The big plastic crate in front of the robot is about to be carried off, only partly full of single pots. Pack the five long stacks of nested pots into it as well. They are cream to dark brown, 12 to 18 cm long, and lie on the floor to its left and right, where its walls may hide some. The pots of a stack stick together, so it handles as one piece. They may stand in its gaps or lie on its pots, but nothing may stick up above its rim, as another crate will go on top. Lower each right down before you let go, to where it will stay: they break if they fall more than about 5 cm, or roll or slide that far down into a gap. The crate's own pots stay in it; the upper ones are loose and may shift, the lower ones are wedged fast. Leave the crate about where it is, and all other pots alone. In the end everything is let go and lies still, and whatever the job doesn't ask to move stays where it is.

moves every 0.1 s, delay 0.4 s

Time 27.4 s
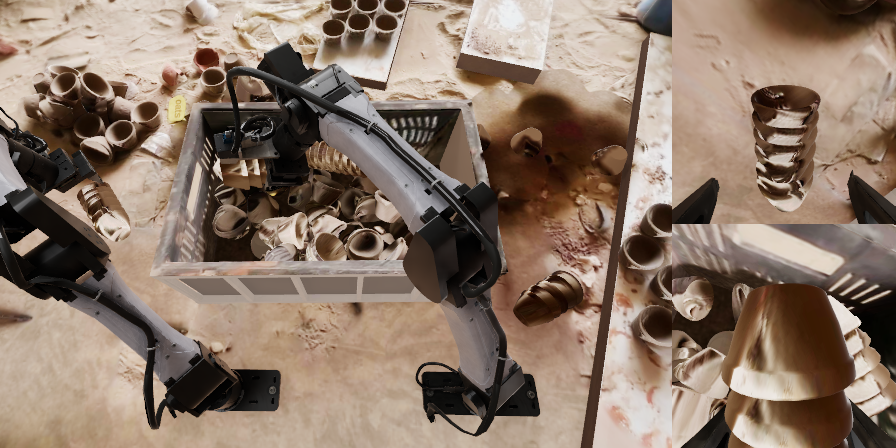C565 R458640340443582505475477594071 L360660340500599516579490561091

R501495499
R501494500
R500494500
R500496500
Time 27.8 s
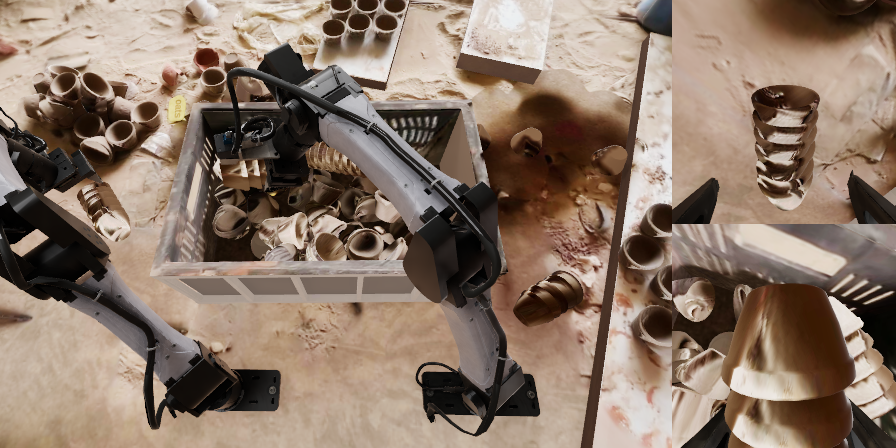C565 R458640340443582504475478594071 L360660340500599516579490561091

R500498500
hold
hold
hold
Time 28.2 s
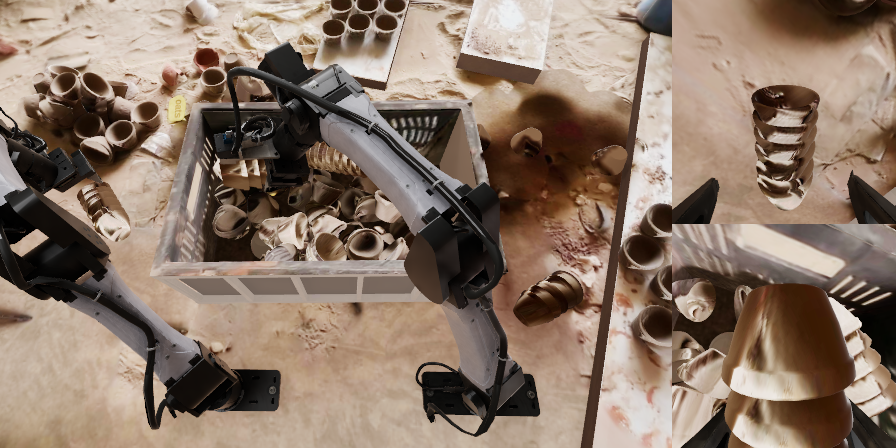C565 R458639339443582505475477594071 L360660340500599516579490561091

R498511503498499497490 L500509502497501497500
R495523505495498494490 L500518504494501495500
R494534506493498492490 L499536507492501494500
R494550507491498491490 L502559505490501492500
R498555503490498489490 L506563502490501492500
R499548503492498490490 L509555500491501493500
